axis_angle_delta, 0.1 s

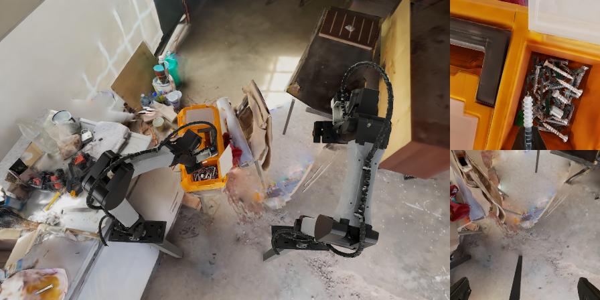R 272 -353 324, 49 -1 -87, 0 -100 1, 93. L 283 96 41, 26 -27 -93, -91 -40 -14, 7. Camera -157 -46 1000, 47 3 -88, 4 -100 -1

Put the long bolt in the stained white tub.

right position: 0.0 0.0 0.0; gripper: 9.3
left position: 0.4 -0.3 0.9; rotation: -0.78 -0.60 -0.15 1.7; gripper: 0.2
